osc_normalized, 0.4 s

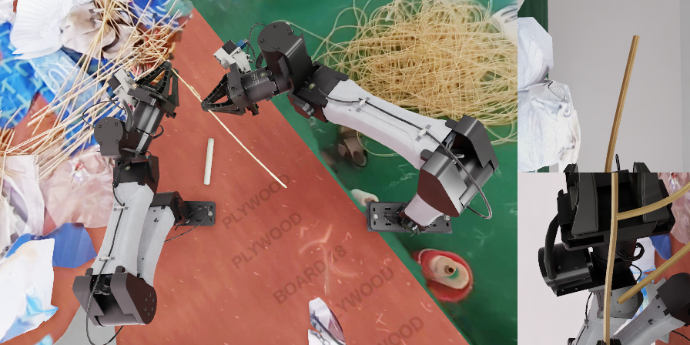R 211 162 294, -27 95 -16, -7 -18 -98, 4. L 302 256 269, 91 -41 7, -5 5 100, 31. Camera -5 -6 844, 15 11 -98, 2 -99 -11

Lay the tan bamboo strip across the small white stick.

[-0.007, -0.028, -0.004, 0.000, 0.000, 0.000, 1.00, -0.055, 0.025, -0.004, -0.001, 0.000, -0.003, 0.31]
